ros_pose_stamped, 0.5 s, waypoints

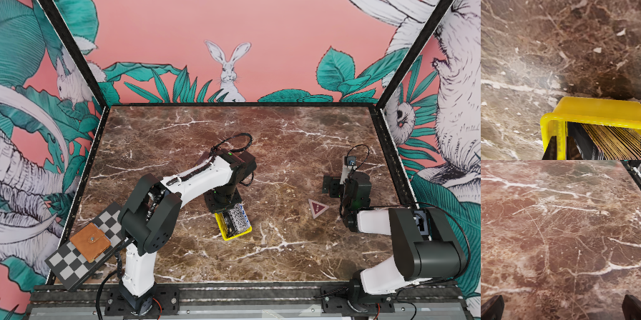R 379 -325 49, 86 -14 -50, -9 -99 11, 95. L 255 94 51, -9 16 -98, 34 -92 -19, 8. Camera -93 42 893, 54 -2 -84, -1 -100 1
right_pose: {position: {x: 0.3791, y: -0.3247, z: 0.0493}, orientation: {x: 0.866, y: -0.013, z: 0.495, w: 0.073}}
right_gripper: {position: 0.0948}
left_pose: {position: {x: 0.2551, y: 0.0938, z: 0.0507}, orientation: {x: -0.980, y: -0.174, z: 0.030, w: 0.089}}
left_gripper: {position: 0.0080}

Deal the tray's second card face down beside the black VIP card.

right_pose: {position: {x: 0.3792, y: -0.3247, z: 0.0495}, orientation: {x: 0.865, y: -0.013, z: 0.496, w: 0.072}}
left_pose: {position: {x: 0.2456, y: 0.0869, z: 0.0561}, orientation: {x: -0.981, y: -0.176, z: 0.020, w: 0.074}}
left_gripper: {position: 0.0079}
